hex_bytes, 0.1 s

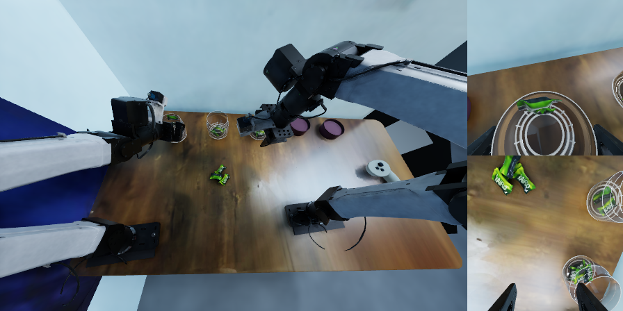R 108 369 250, -30 95 4, -29 -13 95, 60. L -213 443 340, 17 63 76, 98 0 -21, 94. Camera 520, 5 90 43, 100 -6 0

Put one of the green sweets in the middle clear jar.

8A08248CE8B47F766B6FF8008047FF800800800000
